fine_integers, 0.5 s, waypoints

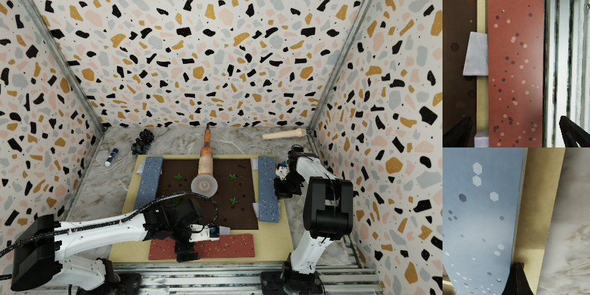R 301 -312 59, -3 20 -98, -2 -98 -20, 0. L 112 9 101, 0 -41 -91, -100 -1 1, 94. Camera -125 -61 897, 64 -2 -77, -2 -100 1
30086,-31227,5890,-29383,180,428,0,11243,934,10117,20018,-19722,4169,9370

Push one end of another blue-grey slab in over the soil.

30234,-30673,6757,-29069,230,161,4,11271,957,10110,20018,-19722,4169,9420
